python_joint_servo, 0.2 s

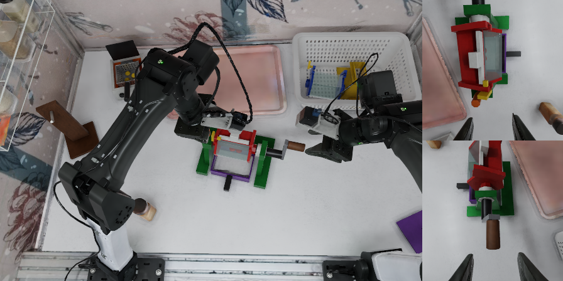R joints 8 83 71 -61 -35 -64, 288 -170 202, 16 60 -78, 97 -24 1, 49. L joints -31 113 120 -92 10 72, 309 83 227, -2 -19 -98, -97 24 -2, 42. Camera -11 7 905, 40 8 -91, 2 -100 -8
right.servo_j([0.142, 1.448, 1.242, -1.064, -0.604, -1.112])
right.gripper.move(0.049)
left.servo_j([-0.535, 1.967, 2.088, -1.607, 0.170, 1.259])
left.gripper.move(0.042)

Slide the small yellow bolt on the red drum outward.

right.servo_j([0.144, 1.464, 1.235, -1.055, -0.606, -1.111])
right.gripper.move(0.050)
left.servo_j([-0.532, 1.977, 2.101, -1.627, 0.190, 1.261])
left.gripper.move(0.041)
